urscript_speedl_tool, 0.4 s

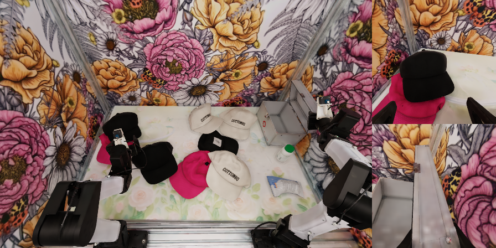R 597 537 520, 29 28 92, 92 -35 -19, 41. L -295 648 445, -30 22 93, 95 2 30, 93. Camera 795, 0 76 64, 100 0 0

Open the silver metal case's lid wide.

speedl(in_tool([-0.002, 0.023, 0.003, 0.06, -0.03, 0.16]), a=5) # right
rq_move(152) # right
speedl(in_tool([0.000, 0.000, 0.000, 0.00, 0.00, 0.00]), a=5) # left
rq_move(0) # left
